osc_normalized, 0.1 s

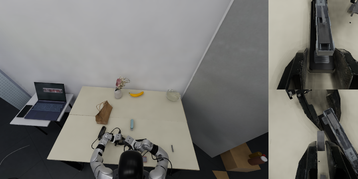R 244 34 61, 27 56 -78, 89 -45 -2, 8. L 282 73 9, -1 -86 -51, -100 1 1, 31. Camera -59 -4 1057, 68 2 -74, 5 -100 2

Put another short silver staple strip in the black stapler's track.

[0.013, -0.007, 0.003, -0.002, 0.004, 0.046, 1.00, 0.000, 0.000, 0.000, 0.000, 0.000, 0.000, 1.00]
